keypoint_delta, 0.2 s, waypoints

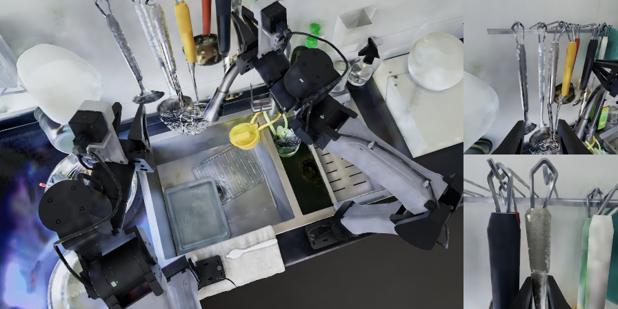R 15 419 422, -53 -22 82, 84 -6 54, 16. L -163 414 223, 9 1 100, 100 0 -9, 36. Camera 908, 0 94 34, 100 0 0

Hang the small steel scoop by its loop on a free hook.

R503494495515493509488495491 L500500500505500499496500500
